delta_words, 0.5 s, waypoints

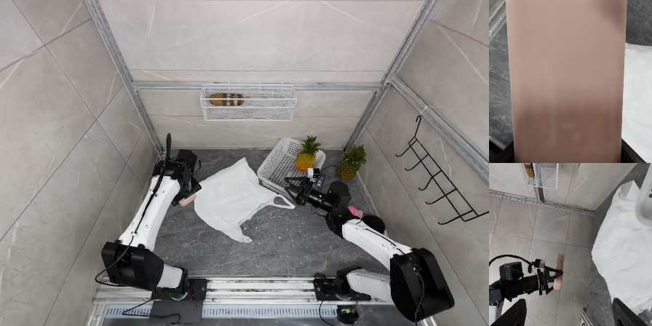R 176 651 441, -83 7 56, 17 98 13, 75. L -233 674 409, -21 94 27, 75 -2 66, 68. Camera 897, 0 76 65, 100 -1 0

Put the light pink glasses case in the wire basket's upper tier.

R left 10 up 1 away 1 ccw 2 tipleft 2 open 1 L right 150 up 26 away 42 tipaway 5 cw 42 close 41
